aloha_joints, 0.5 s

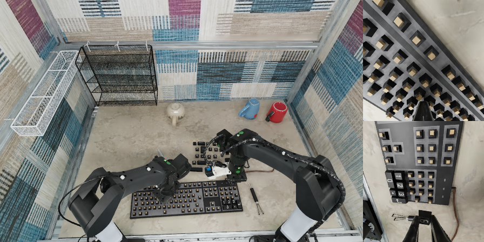R joints 34 97 72 -72 -5 -57, 216 -142 90, -17 1 -99, 99 1 -17, 15. L joints -46 94 54 -51 0 -93, 182 120 29, -3 1 -100, 74 -68 -3, 0. Camera -117 55 899, 63 0 -78, -2 -100 -2
[-0.794, 1.641, 0.942, -0.895, -0.005, -1.621, 0.00, 0.587, 1.698, 1.262, -1.265, -0.087, -0.990, 0.16]

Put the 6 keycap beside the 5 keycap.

[-0.796, 1.673, 0.901, -0.799, -0.008, -1.617, 0.00, 0.420, 2.168, 1.848, -1.399, -0.065, -1.115, 0.00]
